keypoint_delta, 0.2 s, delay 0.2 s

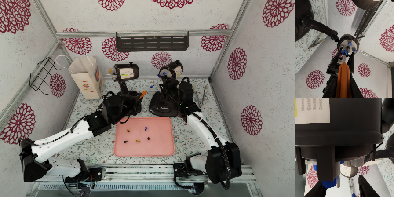R 64 566 553, -55 7 84, -15 97 -18, 49. L -56 552 438, 59 21 78, -18 -91 37, 19. Camera 894, -2 79 61, 100 3 0

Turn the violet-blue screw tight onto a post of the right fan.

R501496502500488498498497501 L505502501505519491498483505
